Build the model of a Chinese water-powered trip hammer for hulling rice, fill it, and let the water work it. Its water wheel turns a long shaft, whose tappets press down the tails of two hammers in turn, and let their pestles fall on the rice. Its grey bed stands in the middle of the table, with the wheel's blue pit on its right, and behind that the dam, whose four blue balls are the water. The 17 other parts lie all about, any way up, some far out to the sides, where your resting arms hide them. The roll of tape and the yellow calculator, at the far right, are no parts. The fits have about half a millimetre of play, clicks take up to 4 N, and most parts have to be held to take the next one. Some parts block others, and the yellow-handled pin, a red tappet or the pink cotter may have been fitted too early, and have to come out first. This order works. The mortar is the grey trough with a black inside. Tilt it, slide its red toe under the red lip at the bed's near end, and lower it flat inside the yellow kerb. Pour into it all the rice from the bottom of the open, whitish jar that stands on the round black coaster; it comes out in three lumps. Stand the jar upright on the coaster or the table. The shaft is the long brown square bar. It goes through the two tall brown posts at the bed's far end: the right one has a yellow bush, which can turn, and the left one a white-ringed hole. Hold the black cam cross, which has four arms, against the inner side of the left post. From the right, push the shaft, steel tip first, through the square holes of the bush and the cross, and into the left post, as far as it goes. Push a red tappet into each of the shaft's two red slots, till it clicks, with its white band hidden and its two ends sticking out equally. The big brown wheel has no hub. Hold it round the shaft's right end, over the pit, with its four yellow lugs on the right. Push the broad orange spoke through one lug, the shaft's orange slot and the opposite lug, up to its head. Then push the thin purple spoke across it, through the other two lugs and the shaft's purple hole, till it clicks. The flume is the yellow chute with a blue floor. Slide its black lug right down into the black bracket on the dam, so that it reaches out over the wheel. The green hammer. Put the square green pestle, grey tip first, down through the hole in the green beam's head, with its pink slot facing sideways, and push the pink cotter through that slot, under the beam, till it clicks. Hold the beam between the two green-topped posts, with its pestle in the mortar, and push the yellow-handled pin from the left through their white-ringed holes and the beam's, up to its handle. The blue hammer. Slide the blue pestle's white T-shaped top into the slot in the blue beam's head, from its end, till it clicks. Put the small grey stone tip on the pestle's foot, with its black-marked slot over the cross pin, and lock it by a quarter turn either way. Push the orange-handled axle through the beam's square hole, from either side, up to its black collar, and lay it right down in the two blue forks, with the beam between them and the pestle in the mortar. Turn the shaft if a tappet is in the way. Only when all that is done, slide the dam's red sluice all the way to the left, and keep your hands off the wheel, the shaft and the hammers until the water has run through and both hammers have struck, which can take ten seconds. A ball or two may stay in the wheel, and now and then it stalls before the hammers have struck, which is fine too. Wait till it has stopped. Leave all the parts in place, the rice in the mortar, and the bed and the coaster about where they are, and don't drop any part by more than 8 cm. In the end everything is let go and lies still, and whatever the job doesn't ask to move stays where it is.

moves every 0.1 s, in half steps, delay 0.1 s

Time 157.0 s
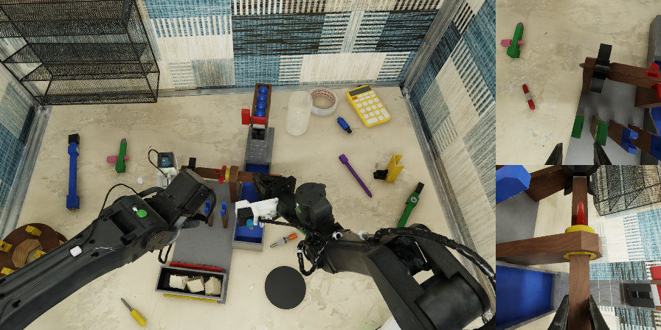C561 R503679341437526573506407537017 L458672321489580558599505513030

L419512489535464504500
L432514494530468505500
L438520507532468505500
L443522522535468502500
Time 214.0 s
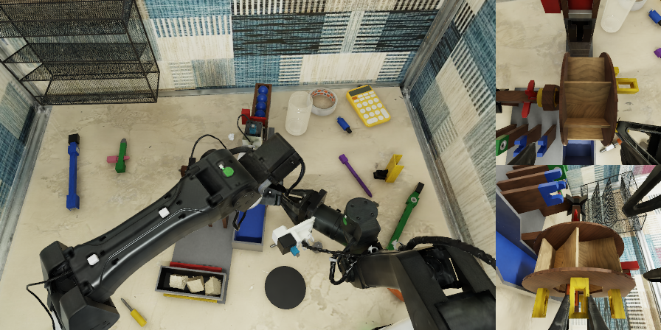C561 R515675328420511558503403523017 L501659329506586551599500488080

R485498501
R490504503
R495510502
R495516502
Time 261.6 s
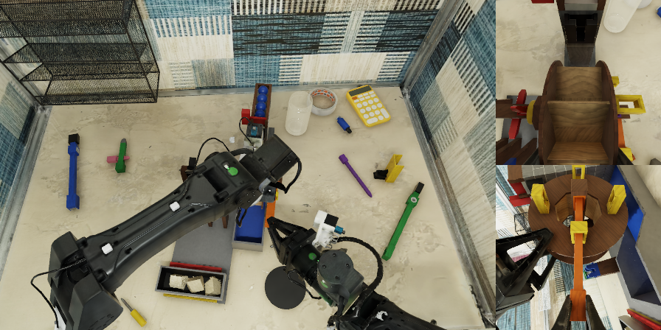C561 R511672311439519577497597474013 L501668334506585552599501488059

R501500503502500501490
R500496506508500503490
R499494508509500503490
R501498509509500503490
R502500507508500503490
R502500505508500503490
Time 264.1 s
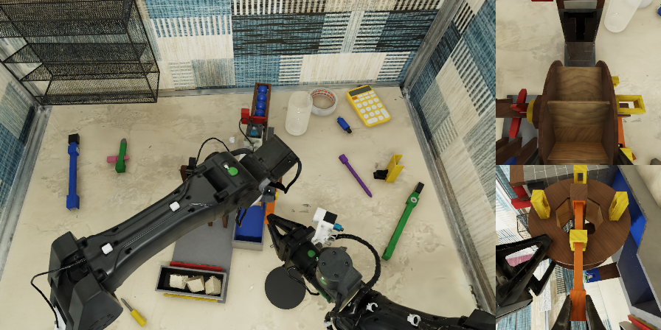C561 R511673314440516578496597477013 L501668334506585552599501488059

hold
hold
hold
hold
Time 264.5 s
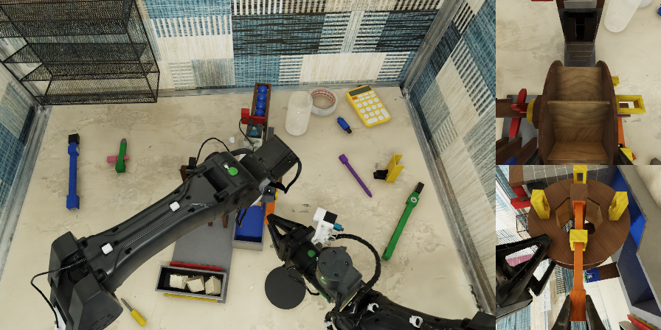C561 R511673314440517578497597477013 L501668334506585552599501488059

R505502504500504500490
R509504510500506500490
R511504510500508500490
R512504513500508500490
R515504516501510498490
R515504516501510498490
R515504516501510498490
R516504514501510498490
R516504514500510500490
R516504514501510498490
R516504514501510498490
R515504516501510498490
R516504514501510498490
R516504514500510500490
R516504514501510498490
R509504510500506500490
R504502506
R501502503500502500490
R501502498
R500504496
R499502491
R502498490502502501490
R502498490
R503500492
R503500492
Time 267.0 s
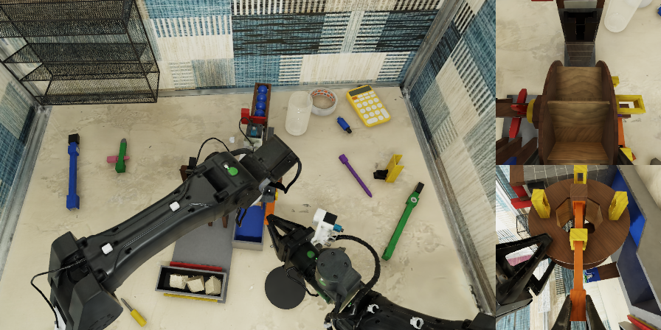C561 R511673313440517579497597477013 L501668334506585552599501488059

R503500492
R503500492
R503500492
R503500492
R503500492
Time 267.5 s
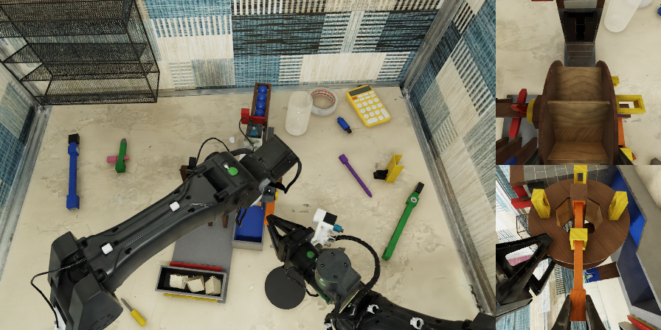C561 R511673313441517579497597477013 L501668334506585552599501488059

R507500498501502503490
R509502503502506501490
R511502504502506501490
R512504509500508500490
R513506511500510500490
R512506509500508500490
R512504509500508500490
R512506509500508500490
R512506509500508500490
R512504509500508500490
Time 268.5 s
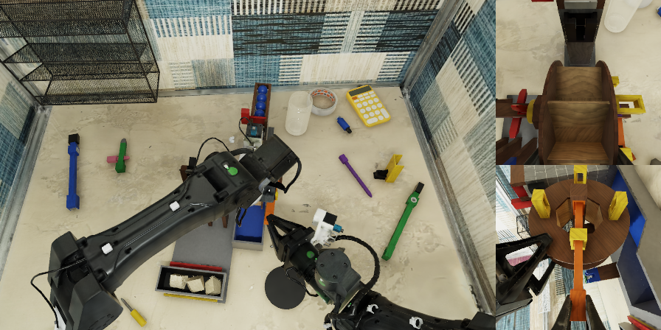C561 R510673313441517579497597477013 L501668334506585552599501488059

R512504507500508500490
R512504507499508497490
R512504507498508499490
R512504507498508499490
R511504506499508497490
R508504503498502499490 L503500497
R503506499496496499490 L506500496
R504502500497494501490 L508500496
R506498500497494501490 L504500500
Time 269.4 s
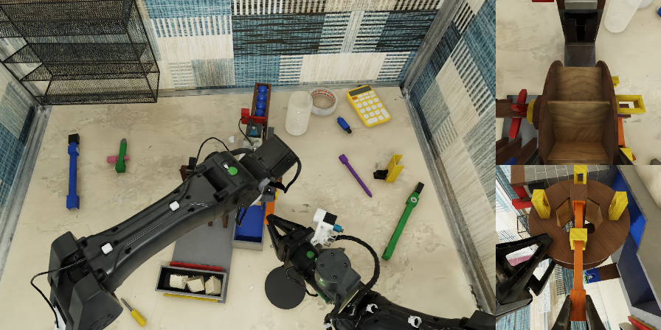C561 R511673314441516579496597477013 L501668334506585552599501488059

R504500500 L504500500
L504500500
hold
hold
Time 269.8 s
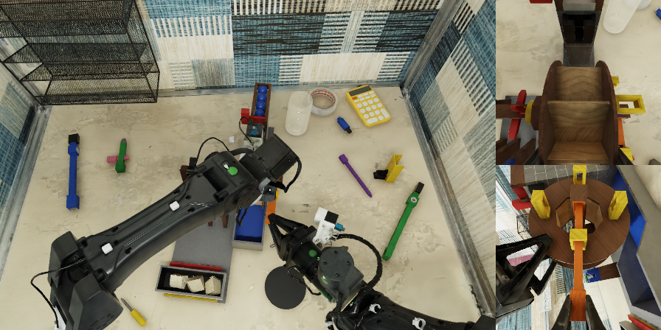C561 R511673314440517578496597476013 L501668334507585552599500488059

hold
hold
hold
R497500497
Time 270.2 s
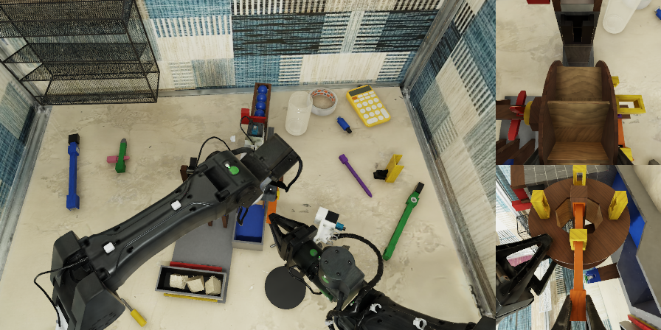C561 R512673314440517578496597476013 L502668334506585552599500488059

hold
hold
hold
hold
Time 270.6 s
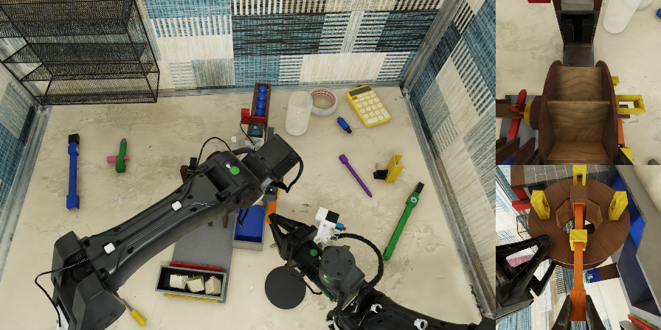C561 R512673314440517578496597476013 L502668334506585552599500488059

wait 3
R497500501
R496498505502496501490
R497498508
R497498509
R495498513
R494498515
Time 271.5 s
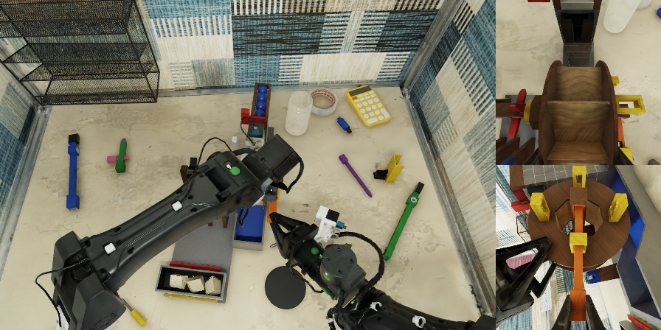C561 R512673315439517577496597476013 L502668334506585552599500488059

R496498518
R496498516
R496500516
R496500518
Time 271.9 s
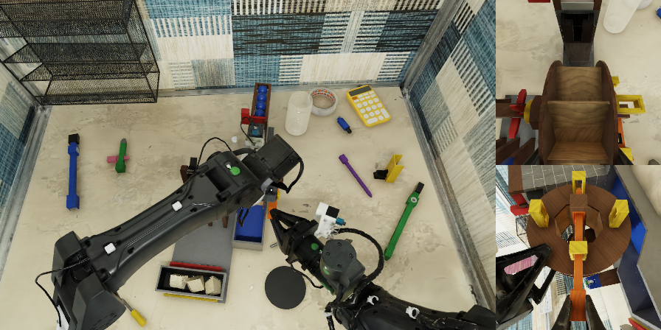C561 R512673317439517577496597475013 L502668334506585552599500489059

R496500518
R496500518
R496500516
R498502518503500499490
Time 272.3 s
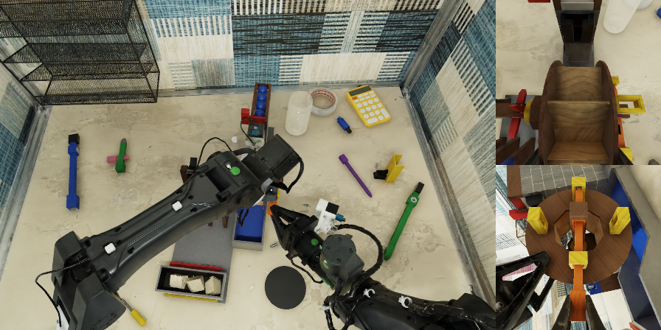C561 R513674320439517577496597475013 L502668334506585552599500489059

R497502514
R497500509
R496500505
R497500503
